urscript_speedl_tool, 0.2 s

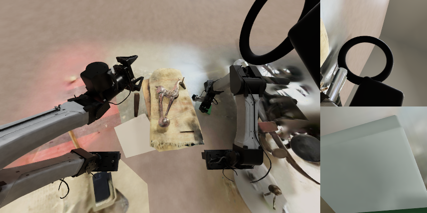R 363 826 311, 15 98 -12, 52 3 85, 94. L -92 382 318, 53 26 81, -13 -91 38, 94. Camera 857, 0 93 35, 100 0 0

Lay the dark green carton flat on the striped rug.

speedl(in_tool([0.000, 0.002, 0.027, 0.00, 0.00, 0.00]), a=5) # right
rq_move(0) # right
speedl(in_tool([0.000, 0.000, 0.000, 0.00, 0.00, 0.00]), a=5) # left
rq_move(0) # left
